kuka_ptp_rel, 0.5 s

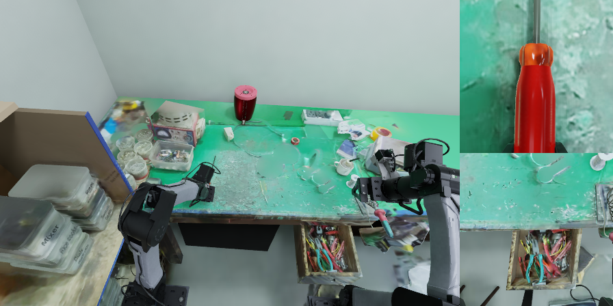R joints -13 77 99 -85 -7 -12, 275 -349 313, 46 3 -89, 2 -100 -2, 92. L joints -18 106 60 -17 -6 -14, 401 200 24, 46 -3 -89, -7 -100 0, 25. Camera -105 77 868, 67 2 -74, 6 -100 3

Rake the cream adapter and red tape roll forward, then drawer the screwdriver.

L: PTP_REL {A1 -15.45, A2 12.24, A3 21.95, A4 -19.40, A5 -12.09, A6 -29.13}
L: GRIP(0.0)
